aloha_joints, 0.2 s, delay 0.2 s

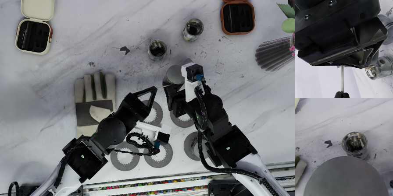R joints 32 82 46 3 0 17, 353 -82 144, 70 44 -57, 36 -90 -25, 57. L joints -44 85 47 18 -2 89, 323 -14 194, 68 -65 -35, -26 23 -94, 2. Camera 274 12 865, 5 -2 -100, -1 -100 2
[-0.776, 1.485, 0.814, 0.316, -0.028, 1.558, 0.02, 0.555, 1.427, 0.795, 0.047, -0.005, 0.298, 0.61]

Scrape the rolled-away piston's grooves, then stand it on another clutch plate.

[-0.755, 1.467, 0.802, 0.364, -0.076, 1.539, 0.00, 0.566, 1.397, 0.803, 0.058, 0.018, 0.305, 0.18]
